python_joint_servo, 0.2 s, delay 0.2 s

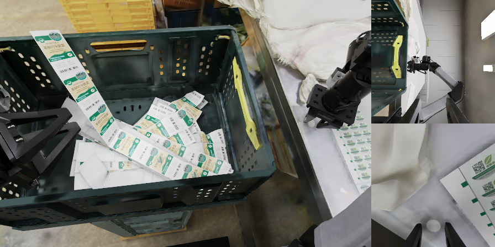R joints -31 117 72 -46 0 4, 304 -412 15, 0 1 -100, -59 -81 -1, 32. L joints 6 52 14 39 66 -91, 245 106 258, 50 -86 -1, 2 0 100, 34. Camera 73 -9 588, 41 -13 -90, -15 -99 7
right.servo_j([-0.548, 2.038, 1.265, -0.794, 0.008, 0.074])
right.gripper.move(0.032)
left.servo_j([0.101, 0.905, 0.248, 0.674, 1.153, -1.595])
left.gripper.move(0.034)

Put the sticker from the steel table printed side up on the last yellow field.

right.servo_j([-0.546, 2.063, 1.265, -0.799, 0.012, 0.056])
right.gripper.move(0.022)
left.gripper.move(0.036)
